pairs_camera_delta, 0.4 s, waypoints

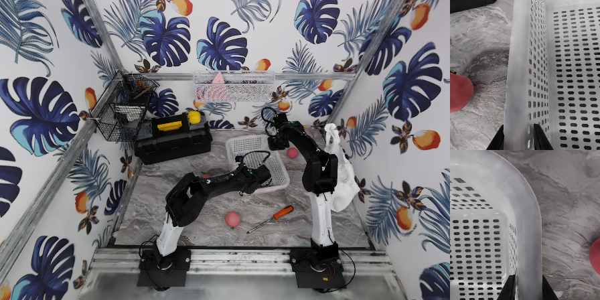R 267 -10 1026, -5 34 94, 99 -10 9, 21. L 46 141 902, -25 1 97, 97 -3 25, 26. Camera 878, 0 -64 -77

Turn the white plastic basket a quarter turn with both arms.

R: position x=+22 y=+16 z=-31 rotation rx=+0.1 ry=+8.7 rz=+10.3 grip=-5 | L: position x=-18 y=-29 z=+5 rotation rx=+0.2 ry=+8.1 rz=+10.5 grip=-4
